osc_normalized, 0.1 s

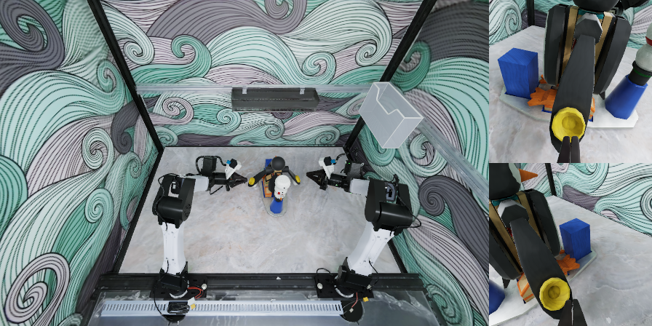R 442 -246 118, 45 86 -22, 86 -49 -15, 0. L 421 63 101, 15 -95 -26, -97 -20 17, 0. Camera -138 68 869, 66 -1 -75, 0 -100 0

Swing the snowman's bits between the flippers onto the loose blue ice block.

[0.001, 0.016, -0.011, 0.002, 0.006, 0.008, 1.00, 0.003, -0.002, 0.000, 0.000, 0.000, 0.000, 1.00]
